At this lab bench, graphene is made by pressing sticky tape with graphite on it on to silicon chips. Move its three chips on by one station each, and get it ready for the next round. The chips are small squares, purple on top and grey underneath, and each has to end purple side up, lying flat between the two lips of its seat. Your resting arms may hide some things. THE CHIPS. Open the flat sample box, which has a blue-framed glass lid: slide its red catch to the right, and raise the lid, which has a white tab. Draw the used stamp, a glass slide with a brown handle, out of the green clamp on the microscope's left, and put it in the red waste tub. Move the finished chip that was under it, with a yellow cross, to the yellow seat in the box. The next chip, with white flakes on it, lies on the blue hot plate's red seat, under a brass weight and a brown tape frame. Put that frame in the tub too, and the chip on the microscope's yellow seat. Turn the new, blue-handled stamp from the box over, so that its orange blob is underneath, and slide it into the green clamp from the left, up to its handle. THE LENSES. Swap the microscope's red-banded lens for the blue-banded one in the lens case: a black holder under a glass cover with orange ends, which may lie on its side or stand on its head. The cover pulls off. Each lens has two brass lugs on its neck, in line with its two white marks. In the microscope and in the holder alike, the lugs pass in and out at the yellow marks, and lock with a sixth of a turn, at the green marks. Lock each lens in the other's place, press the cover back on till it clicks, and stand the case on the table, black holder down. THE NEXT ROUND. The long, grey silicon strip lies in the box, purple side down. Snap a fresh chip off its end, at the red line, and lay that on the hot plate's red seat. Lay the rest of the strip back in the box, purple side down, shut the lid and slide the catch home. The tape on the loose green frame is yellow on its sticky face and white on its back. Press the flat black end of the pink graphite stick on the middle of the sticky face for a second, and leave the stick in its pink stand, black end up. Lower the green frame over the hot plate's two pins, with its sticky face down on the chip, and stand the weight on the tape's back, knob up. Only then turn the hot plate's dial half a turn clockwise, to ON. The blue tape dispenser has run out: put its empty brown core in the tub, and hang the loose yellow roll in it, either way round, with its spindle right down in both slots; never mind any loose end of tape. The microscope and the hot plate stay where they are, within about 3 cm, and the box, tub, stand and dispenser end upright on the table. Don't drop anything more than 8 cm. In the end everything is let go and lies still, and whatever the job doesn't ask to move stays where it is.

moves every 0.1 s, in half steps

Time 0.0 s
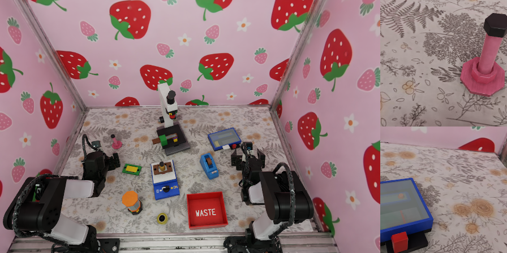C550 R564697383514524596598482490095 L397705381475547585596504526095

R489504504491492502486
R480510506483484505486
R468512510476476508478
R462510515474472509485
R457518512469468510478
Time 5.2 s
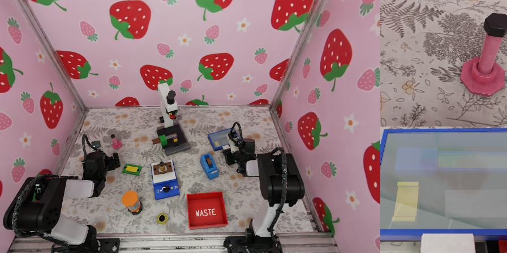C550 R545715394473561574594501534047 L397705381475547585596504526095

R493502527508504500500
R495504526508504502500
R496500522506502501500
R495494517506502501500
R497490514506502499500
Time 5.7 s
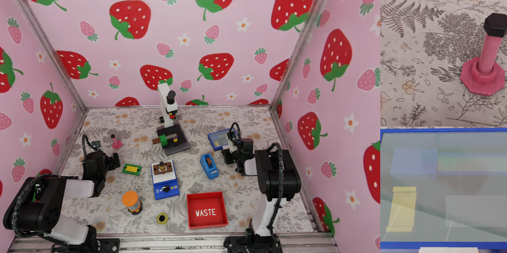C550 R544717396472560575594501534047 L397705381475547585596504526095

R498488512506504499500
R504490513506504499521
R510490514506504499521
R517490516506506499532
R521490518506506499521
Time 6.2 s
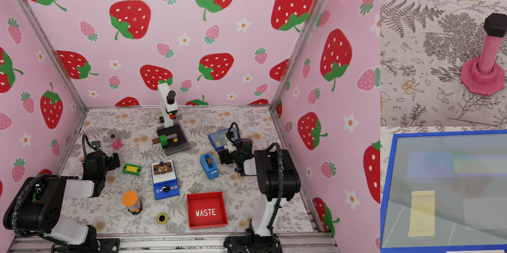C550 R543717396470560574593502536078 L397705381475547585596504526095

R527492519506508499511
R531492520507508497500
R527494517505508497500
R524494515505506497500
R520494514505506497500
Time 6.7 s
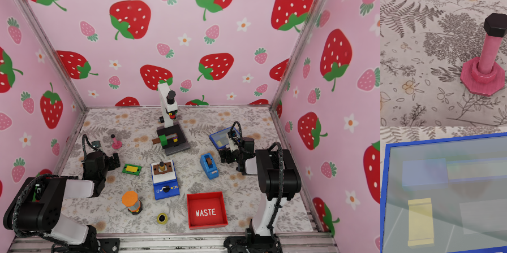C550 R545716397470559575594502535089 L397705381475547585596504526095

R516496511503506496500
R504500509503504496495
R498500508503504496495
R497500506503502496495
R495500505502502498495
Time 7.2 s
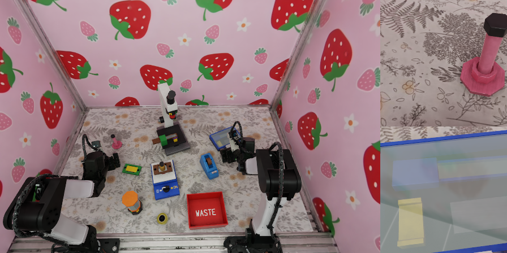C550 R546716398472559576594501534082 L397705381475547585596504526095

R493500505504502499495
R489500504504502499495
R485502501502502498495
R488504500502502498495
R492504500502504500495
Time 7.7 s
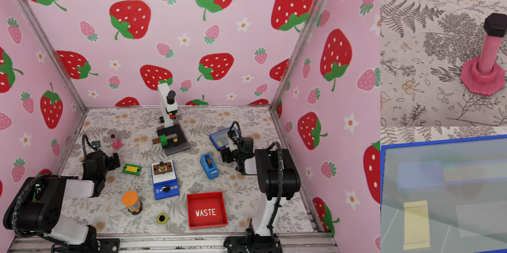C550 R545716398472559576594500534073 L397705381475547585596504526095

R496504501502504500495
R496502499502504500495
R496502499502502500495
R496502499502502500495
R496502499502502500495
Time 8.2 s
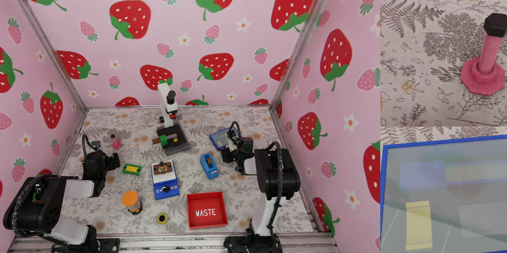C550 R545716398472559576594500534064 L397705381475547585596504526095

R498502500502504500495
R498502500502502500495
R496502499500502500495
R494502499500500502495
R492502498500500502495
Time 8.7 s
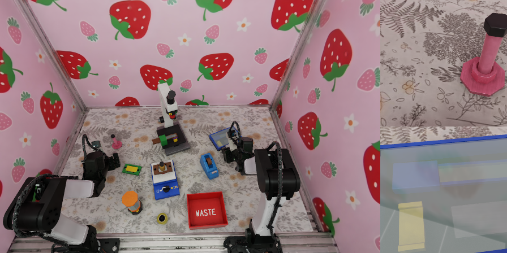C550 R545716399474559577595499532055 L397705381475547585596504526095

R493502497500500502495
R491502496500500502495
R491502496499498504495
R489502496499498504495
R487504495499498504495
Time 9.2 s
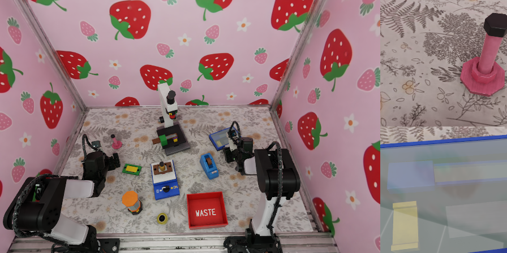C550 R546716399475559577595498532046 L397705381475547585596504526095

R487502495499498504495
R487504495499498504495
R487504495499498504495
R487504495499496504495
R487504495499496504495
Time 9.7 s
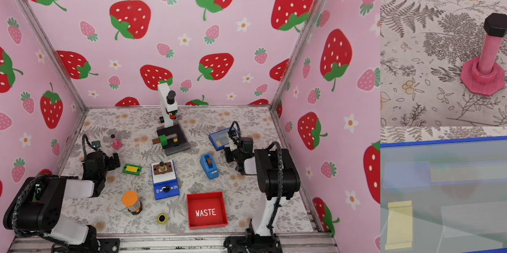C550 R546716399476558578595498531037 L397705381475547585596504526095

R485504495499496504495
R485504495499496504495
R485504493499496504495
R485504493499496504495
R485504493499496504495
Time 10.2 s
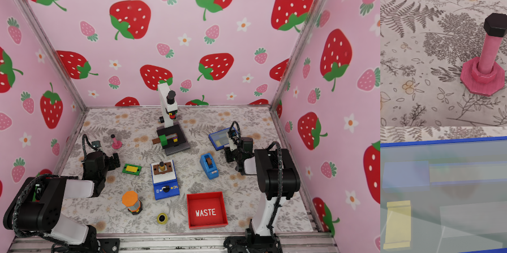C550 R546716399476558578595498531035 L397705381475547585596504526095

R485504493499496504508
R485504493
R487504493
R487504495
R487504495
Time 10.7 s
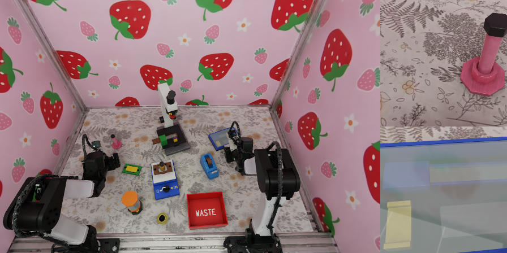C550 R546716399476558578595498531035 L397705381475547585596504526095

R487504495
R487504495
R487504495
R487504495
R489504496
R491504496
R493504495
R495504495
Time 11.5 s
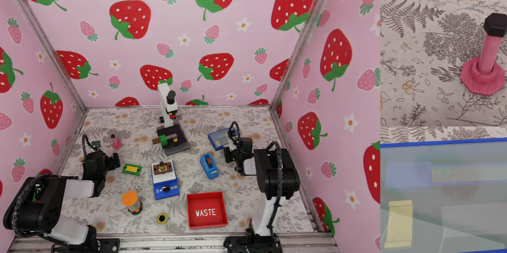C550 R545716399475558578595499531035 L397705381475547585596504526095

R495504495
R495504495
R495504495
R495504495
R495504495
R496504497
R496504497
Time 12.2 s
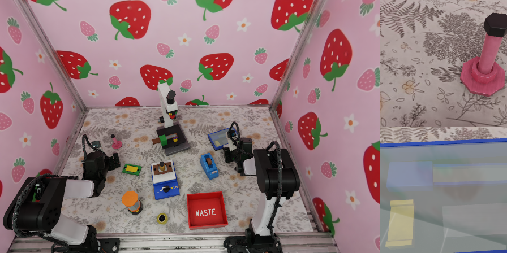C550 R545716399474557578595499532035 L397705381475547585596504526095

R498504498
R498504498
R498504498
R498504498
R500504498
R507504487
R510502478
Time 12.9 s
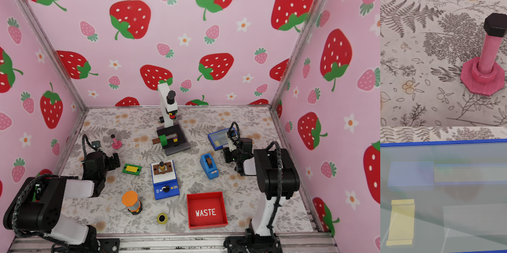C550 R544716398473557578595500533034 L397705381475547585596504526095

R514500468
R519498463
R525494464496504497500
R528490471496506497500
R524482482496506497500
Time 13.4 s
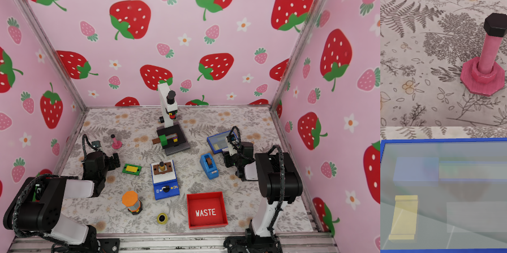C550 R543716392470557576593501536034 L397705381475547585596504526095

R522472492498506498500
R522464500501508496500
R523458506503508496500
R522450512505508497500
R524442521507508497500
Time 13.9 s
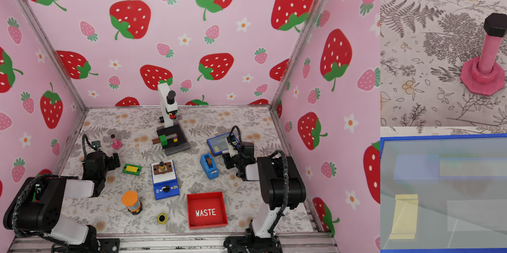C550 R543716389470562572593503537034 L397705381475547585596504526095

R523432529511510498500
R522424535513510496500
R521416539517510497500
R522406545519510497500
R520396553523510496500
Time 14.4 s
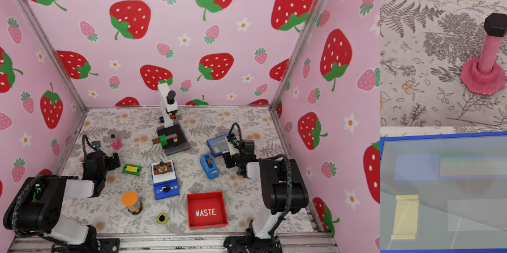C550 R543714388470566569593505536034 L397705381475547585596504526095

R519388561525510497500
R515380570527510497500
R511372580529510497500
R514378576533510496500
R511378580531510496500
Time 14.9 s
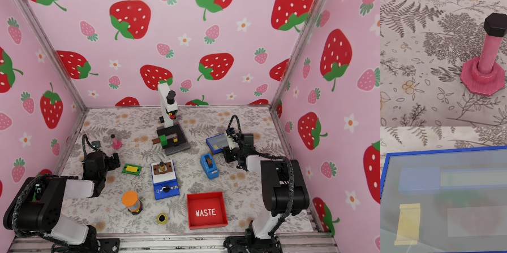C550 R542709391469569566593507536034 L397705381475547585596504526095

R510384583528510493500
R508384595522510492500
R507390603518510489500
R507412599510510488500
R511430590505512487500
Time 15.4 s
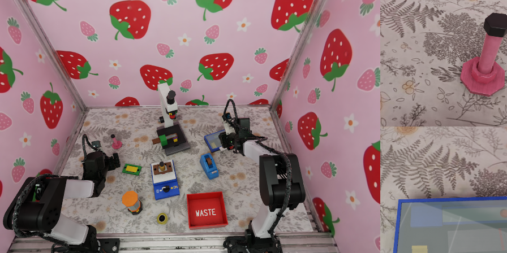C550 R537695405468566568592505539033 L397705381475547585596504526095

R517464570495514485508
R522496553483516484500
R524506547481516484500
R525500552481516482508
R524494554483516482500
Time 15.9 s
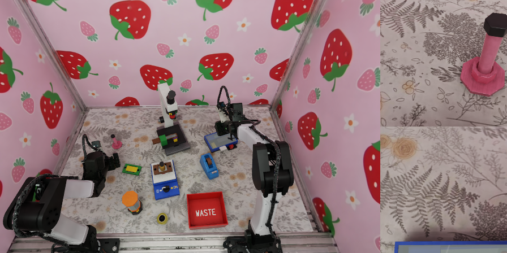C550 R533694417470573562592505539031 L397705381475547585596504526095

R524492554483514482500
R525498550483514482508
R528504544481514482500
R531504528485514483500
R532506522485514483508
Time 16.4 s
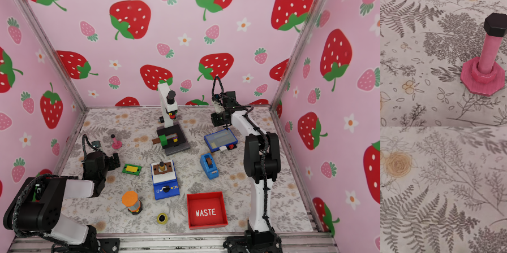C550 R530694426473579555592505538028 L397705381475547585596504526095

R535504519487514483500
R534500527491514484500
R535500521493514484508
R535500517493514484500
R535498519493514484500
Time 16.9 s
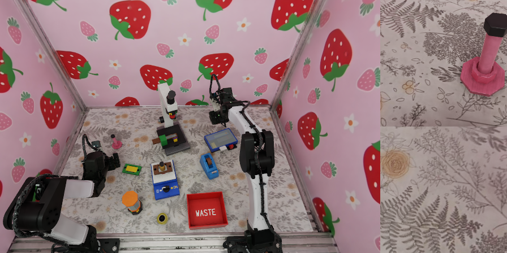C550 R528696430475583550592506538025 L397705381475547585596504526095

R536498523495512485508
R537500521495512485500
R538500513495512485500
R539498508497512485508
R540494506498512487500
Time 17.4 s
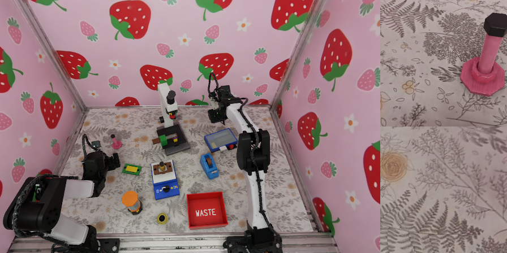C550 R527697431476585546592506538023 L397705381475547585596504526095

R539490508502512488500
R540488512502512488508
R540488512505512487500
R540488514505512487500
R540488514505512487508
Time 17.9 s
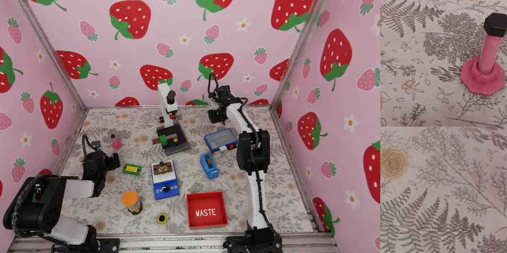C550 R528697431476586546592506538020 L397705381475547585596504526095

R540488514504512489500
R540488514504512489500
R540488514504512489508
R540488514505512487500
R540488514505512487500
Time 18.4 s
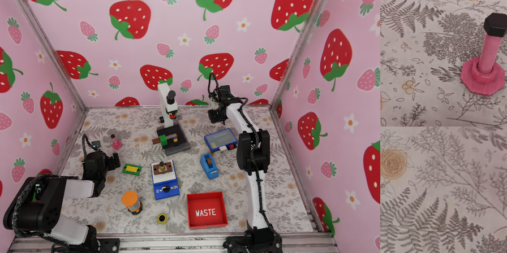C550 R528697431476586546593506537018 L397705381475547585596504526095

R537490511504512489508
R535492511502510490500
R533492510502510490500
R533492510504510491508
R533494508502510490500
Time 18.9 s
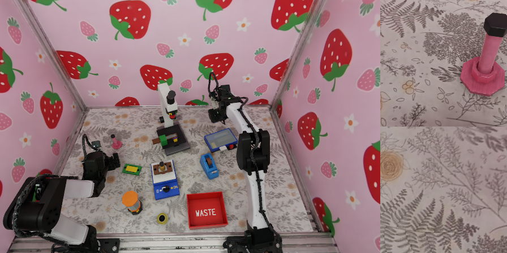C550 R528696432478586547593504537015 L397705381475547585596504526095

R533496508502510492500
R533496508502508492508
R531496508502508492500
R531496508502508490500
R531496508502508490508
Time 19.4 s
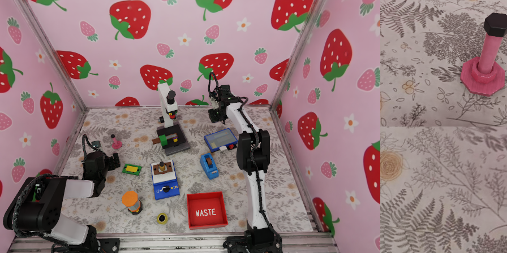C550 R528696432478586547593504536013 L397705381475547585596504526095

R533494508502508490500
R533494508504508491500
R533494508504508491508
R531494508504508491500
R533496508504508491500
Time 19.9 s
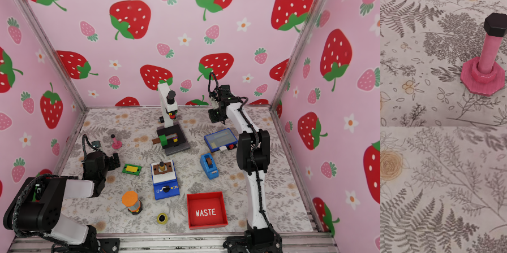C550 R528696432478586546593504536010 L397705381475547585596504526095

R533494508504508491508
R533496508504508491500
R531494508504508491500
R531494508504508491508
R533496508504508491500
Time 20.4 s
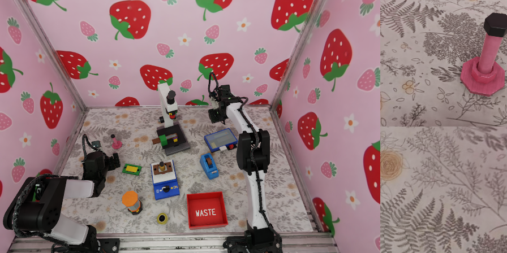C550 R528696432478586546593504536007 L397705381475547585596504526095

R533494508503508493500
R531494508503508493508
R531494508504508491500
R531496508504508491500
R533494508504508491508
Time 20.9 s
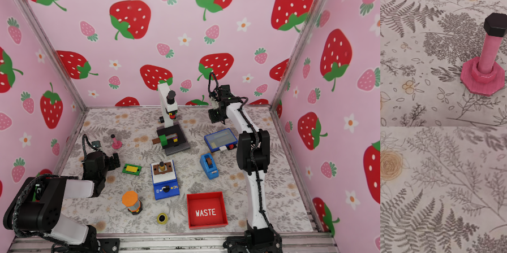C550 R528696432478586546593504536005 L397705381475547585596504526095

R533494508504508491500
R533494508504508491500
R533494508504508491508
R533494508504508491500
R531494508504508491500
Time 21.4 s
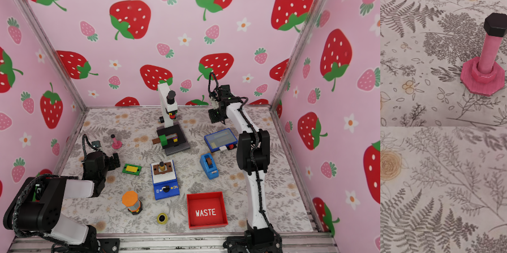C550 R529696432478586546593504536002 L397705381475547585596504526095

R525494507503506493508
R519494506503506494500
R515494505503504496500
R515494505503504496508
R515494505
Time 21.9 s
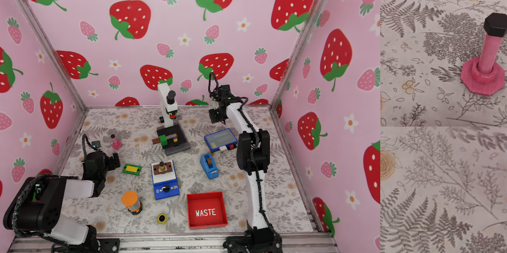C550 R530697432481586547594502535000 L397705381475547585596504526095

R513494505
R526500479508502500500
R540506453514502503500
R548498440520502504500
R549458458537502507500
R539436475549498511500
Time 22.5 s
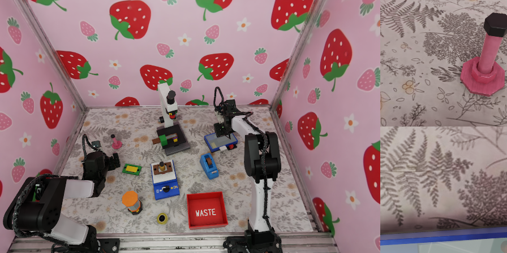C550 R537707416482587545594503533000 L397705381475547585596504526095

R531438475547496511500
R528450471545496511500
R529460465543496510500
R530464463539496509500
R531462463541494510500
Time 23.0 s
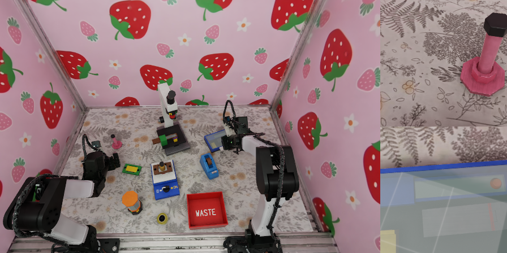C550 R543708402477578558594503533000 L397705381475547585596504526095

R531458467543494508500
R527462464539494508500
R517458485533494506500
R513456494532494504500
R513458494530494504500
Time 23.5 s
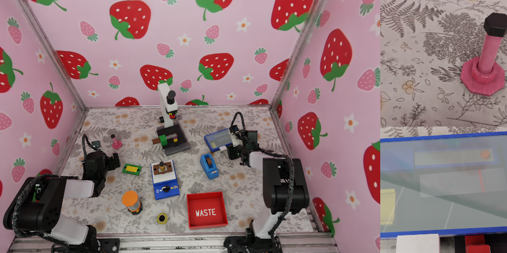C550 R547708393473569567594503535000 L397705381475547585596504526095

R515466485526496503500
R515468487524496503500
R512468492522496502500
R511468496520496502500
R511470496518498501500
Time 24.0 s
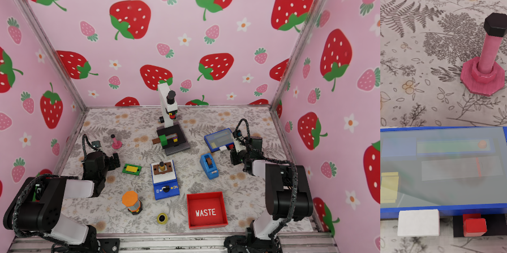C550 R549708389471564571593502536000 L397705381475547585596504526095

R511470496518498501500
R511472494518498501500
R511472496516498501500
R508472502514498501500
R505470505514498501500
